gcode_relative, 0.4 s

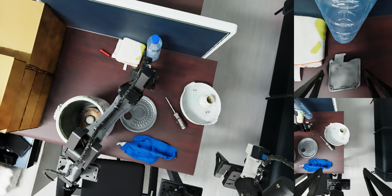R 274 -307 306, 46 1 -89, -1 -100 -2, 93. L 540 42 22, 59 -7 -80, -12 -99 0, 93. Camera 375 6 836, 6 0 -100, 22 -97 1

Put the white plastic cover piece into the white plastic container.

T2 G91 G1 X0.0 Y0.5 Z-9.4
